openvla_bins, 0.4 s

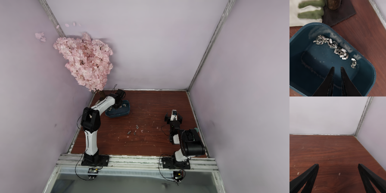R 255 164 921, 16 -60 78, 99 6 -16, 93. L -275 90 1017, -24 30 92, 62 -69 38, 17. Camera 930, -1 -63 -77

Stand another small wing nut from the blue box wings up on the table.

128 128 128 128 128 128 253 124 133 143 130 127 118 45
